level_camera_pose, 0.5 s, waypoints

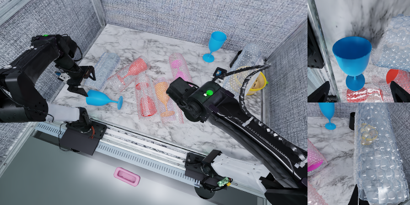R 226 472 250, 62 57 54, 76 -24 -61, 1. L -311 588 369, 22 97 -10, 18 6 98, 93. Camera 710, 0 90 44, 100 0 0
R556618313562557554576476439001 L422647342522597490518506598093

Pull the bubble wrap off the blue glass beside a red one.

R573626312583551521539473412000 L423646339523596485517511598093
